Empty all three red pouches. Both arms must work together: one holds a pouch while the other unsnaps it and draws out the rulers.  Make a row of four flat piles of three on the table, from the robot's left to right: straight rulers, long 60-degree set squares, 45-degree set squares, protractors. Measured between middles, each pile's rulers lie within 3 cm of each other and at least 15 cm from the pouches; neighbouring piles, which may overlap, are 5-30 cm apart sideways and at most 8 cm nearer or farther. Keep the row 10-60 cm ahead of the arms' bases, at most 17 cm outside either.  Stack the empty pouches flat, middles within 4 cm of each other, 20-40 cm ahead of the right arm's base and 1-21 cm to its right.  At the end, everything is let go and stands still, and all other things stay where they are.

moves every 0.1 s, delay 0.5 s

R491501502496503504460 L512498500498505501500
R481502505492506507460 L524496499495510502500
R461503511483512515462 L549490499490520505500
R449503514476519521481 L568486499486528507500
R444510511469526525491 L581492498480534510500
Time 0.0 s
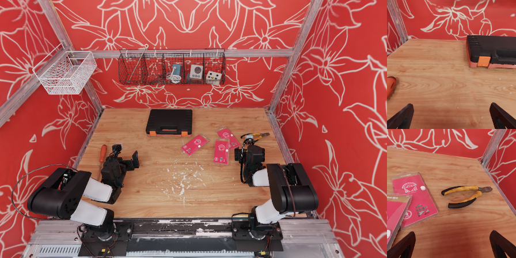C548 R568692391517540590598482489093 L416690382493525597600499507094

R446526502461530526500 L583505494475536513500
R450537492455531526500 L581524497474534514500
R450536487454531525500 L578535500475531513500
R447530485454530526500 L575545508479528512500
R442526484455529527500 L574543513483526509500
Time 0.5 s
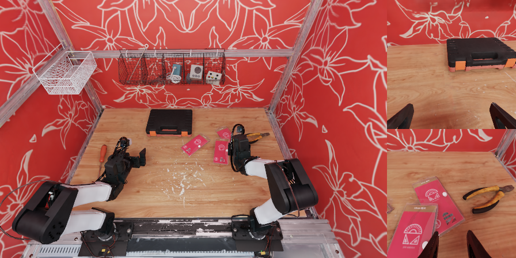C548 R552688399513552584599496487036 L431681383512527595599501487094

R444523481457527525500 L572535518487524506500
R447521479458524523500 L571529520490523504500
R465518474466518516500 L554518514493518503500
R480514473473513510500 L538513507495514502500
R494510471481508503500 L519507498496509502500
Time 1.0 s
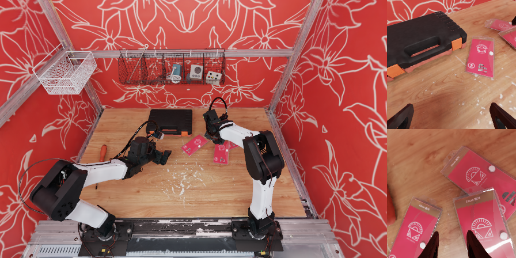C548 R525693409507587550588518456036 L464689387541555573585505448094

R498506479487505501500 L510504497497506501500
R500506485491503499500 L507503496498504501500
R500505488493501499500 L506503497499504500500
R500505491495501498500 L506502498499503500500
R500506491495501498500 L506501499499503500500
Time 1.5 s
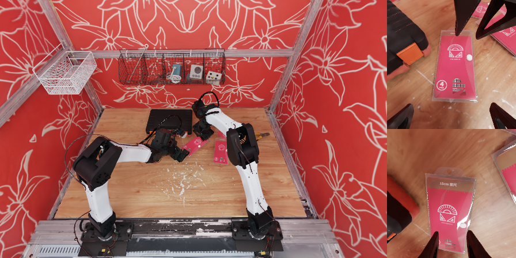C548 R508697410490598517570519431036 L485699395552565556572502430094

R500506493496501498500 L505501499
R500504495497500498500 L504500499
R500502497 L502501499
hold
hold
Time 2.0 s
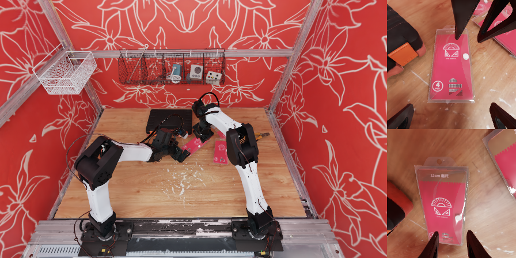C548 R508697407489599512568516428036 L486700395553566553570501428094

hold
hold
hold
R500505500
R499511500502499500500
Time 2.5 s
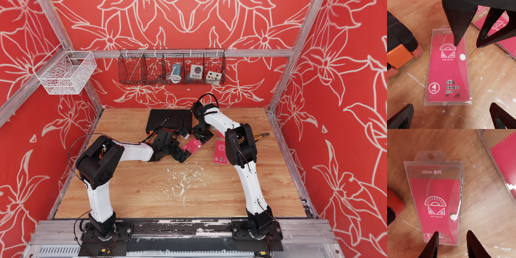C548 R508699405491599508568512428036 L487700394554566551568500427094

R498521499
R498528497502499501500
R497522501503499501500
R497515504504499501500
R497507507505500502500
R499507504503500501500
R501505502
R501503501
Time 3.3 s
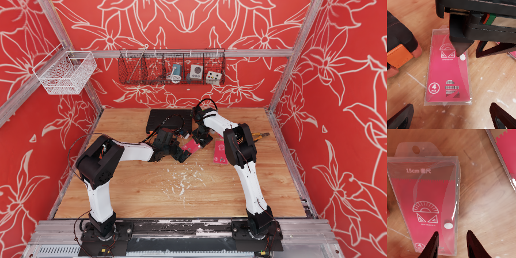C548 R508706403492599507569510428036 L487700394554566551568500427094

R501503500501500500495
R502503500501500500495
R502503500501500500494
R502501500501500500494
R502501499500500500494
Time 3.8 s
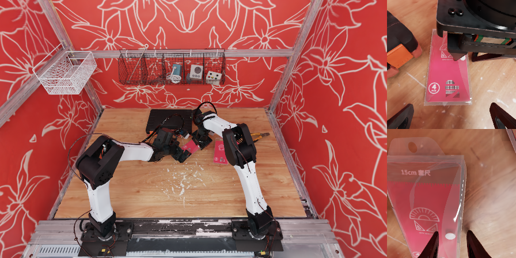C548 R507708404490599509569513429036 L487700394554566551568500427094

R503501498500500499494
R502501498500500499494
R502501499500500499494
R501501500500500500494
R501501500499500500494
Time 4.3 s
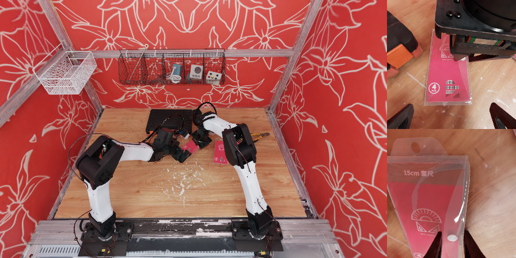C548 R506709405490599511569515429027 L487700394554566551568500427094

R501501500499500500494
R500501500500500500507
hold
L503504500501500500500
L507509500502499500500
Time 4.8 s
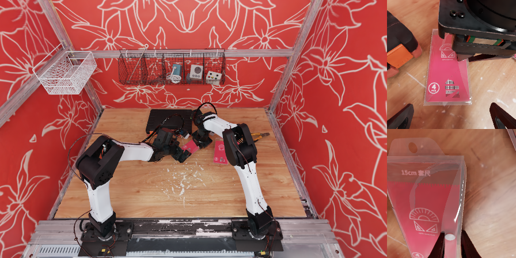C548 R507709404490599511569514429021 L487700394554566551568500427094

R501500500 L512517501
L514522501503499499500
L510521502503498499500
L505515503503498499500
L500509503503498499500
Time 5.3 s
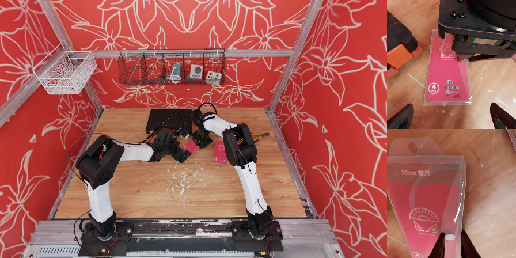C548 R507709404490599511569514429021 L488701394554566552568501427094

L498508501
R500498499504500504500 L497508499
R500496499509500508500 L496508497
R500494499515499514500 L496508496
R499491500519499519500 L495509495
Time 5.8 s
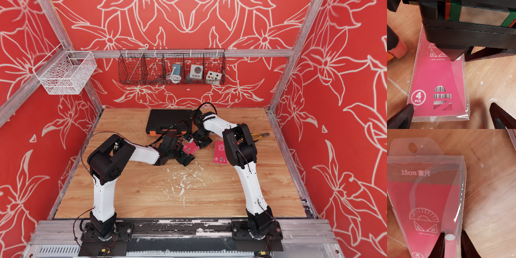C548 R507709404490599511569514429021 L492708395555565552568502426094

R499490500521498522500 L495510495
R497488503523498523500 L495511494497499501500
R495487506524498524500 L495509495
R494486507525498524500 L496508496
R494486507523498522500 L497507496498499501500
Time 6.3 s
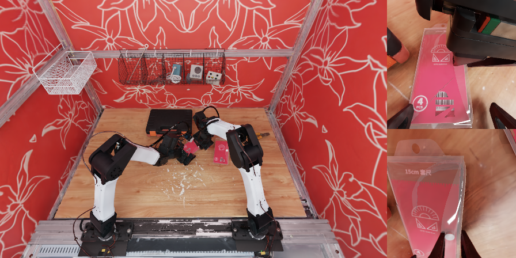C548 R507708403482596522567528431021 L493707396556563554568503427094

R494485507521498520500 L497507497497499502500
R493486508515498514514 L497507497497499502500
R494487508510498510509 L497507497497499502500
R493487508506499506500 L497507497497499502500
R495490506504499504500 L497507497497500502500
